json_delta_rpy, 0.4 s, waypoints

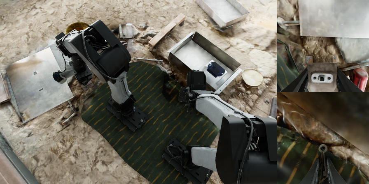R 255 -13 -4, 46 10 -88, 44 -89 13, 22. L -35 441 25, -25 7 -97, 27 96 -1, 60. Camera -118 0 688, 29 25 -92, 65 -76 0

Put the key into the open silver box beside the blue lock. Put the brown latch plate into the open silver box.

{"right": {"position": {"x": -2.2, "y": -3.9, "z": 56.2}, "rotation": {"roll": 0.0, "pitch": 1.1, "yaw": -1.9}, "grip": 0.00}, "left": {"position": {"x": 2.5, "y": -2.2, "z": 55.1}, "rotation": {"roll": -0.3, "pitch": -0.1, "yaw": -2.5}, "grip": 0.19}}
